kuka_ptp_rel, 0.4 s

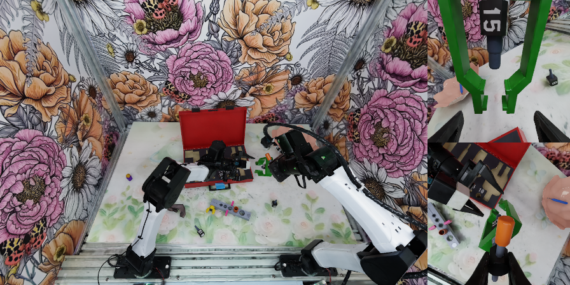R joints 30 73 81 -66 8 -10, 273 -177 265, 52 14 -84, 54 -82 20, 22. L joints -35 127 76 31 55 46, 356 -122 129, -4 -98 -20, -86 14 -49, 82. Camera -137 54 881, 65 -1 -76, -1 -100 1

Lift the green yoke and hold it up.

R: PTP_REL {A1 -0.03, A2 0.05, A3 0.03, A4 -0.11, A5 0.12, A6 -0.27}
R: GRIP(10.6)
L: PTP_REL {A1 -0.27, A2 0.11, A3 0.00, A4 0.15, A5 -0.39, A6 -0.35}
L: GRIP(82.4)
